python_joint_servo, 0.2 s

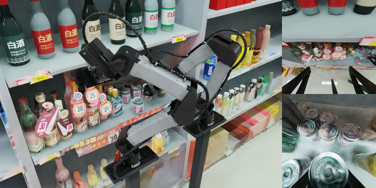R joints 23 74 27 1 8 9, 310 -103 77, 69 14 -71, 19 -98 -1, 51. L joints 43 40 66 -66 34 26, 193 262 325, 84 3 -54, 3 -100 -1, 93. Camera -586 578 777, 69 -49 -54, -58 -81 0
right.servo_j([0.409, 1.296, 0.478, 0.017, 0.144, 0.158])
right.gripper.move(0.051)
left.servo_j([0.744, 0.699, 1.148, -1.148, 0.585, 0.449])
left.gripper.move(0.093)

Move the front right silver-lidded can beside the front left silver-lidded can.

right.servo_j([0.452, 1.272, 0.435, 0.025, 0.183, 0.204])
right.gripper.move(0.038)
